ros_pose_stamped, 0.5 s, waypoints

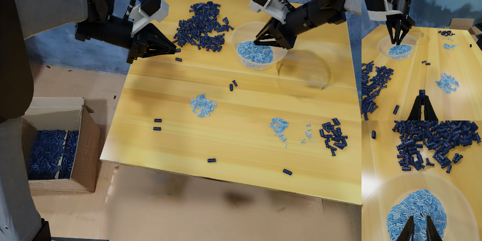R 532 -124 53, 22 59 -78, 93 -38 -2, 18. L 436 102 113, -1 -92 -38, -100 0 2, 7. Camera 37 58 557, 44 3 -90, 4 -100 -1
right_pose: {position: {x: 0.5315, y: -0.1235, z: 0.0533}, orientation: {x: -0.785, y: -0.522, z: -0.271, w: 0.195}}
right_gripper: {position: 0.0183}
left_pose: {position: {x: 0.4360, y: 0.1019, z: 0.1133}, orientation: {x: 0.590, y: -0.585, z: 0.386, w: 0.401}}
left_gripper: {position: 0.0066}

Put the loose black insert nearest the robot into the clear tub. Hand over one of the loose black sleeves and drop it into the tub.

right_pose: {position: {x: 0.5002, y: -0.0835, z: 0.1253}, orientation: {x: -0.714, y: -0.535, z: -0.342, w: 0.293}}
right_gripper: {position: 0.0177}
left_pose: {position: {x: 0.4359, y: 0.1015, z: 0.1130}, orientation: {x: 0.587, y: -0.588, z: 0.388, w: 0.399}}
left_gripper: {position: 0.0008}
